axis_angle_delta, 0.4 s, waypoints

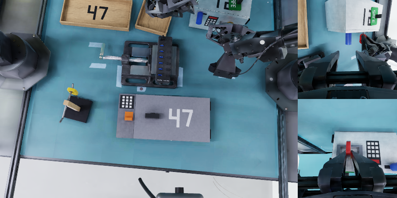R 144 -227 85, 65 -14 -75, 15 99 -6, 7. L 151 -72 157, 15 -63 -76, -6 -77 63, 35. Camera -250 14 790, 20 1 -98, 8 -100 1

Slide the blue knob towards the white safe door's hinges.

right position: 0.0 0.4 0.0; rotation: -0.99 0.13 0.03 14.5; gripper: 0.0
left position: -0.1 0.0 -0.1; rotation: -0.66 -0.55 -0.50 0.3; gripper: 3.4
